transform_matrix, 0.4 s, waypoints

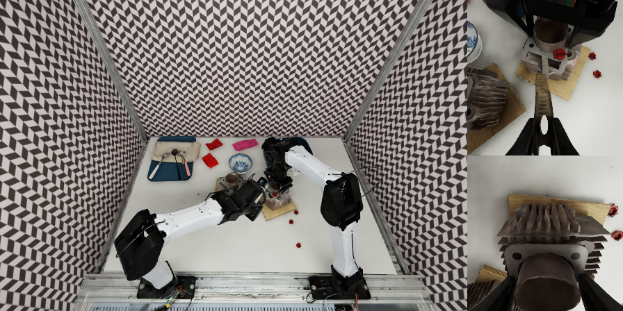R 360 -113 102, -2 0 -100, -88 -48 2, 65. L 266 -15 131, 46 -42 -78, -67 -74 0, 23. Camera -115 61 899, 63 1 -78, 0 -100 -1
right matrix: 0.478 -0.878 -0.021 0.360 -0.879 -0.478 -0.004 -0.113 -0.006 0.020 -1.000 0.102; gripper: 0.065
left matrix: 0.579 -0.671 0.463 0.266 -0.526 -0.741 -0.416 -0.015 0.623 -0.003 -0.782 0.131; gripper: 0.023

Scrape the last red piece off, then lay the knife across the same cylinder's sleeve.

right matrix: 0.475 -0.880 -0.013 0.363 -0.880 -0.475 -0.001 -0.115 -0.006 0.012 -1.000 0.106
left matrix: 0.565 -0.687 0.458 0.271 -0.531 -0.727 -0.436 -0.023 0.632 0.003 -0.775 0.129; gripper: 0.009
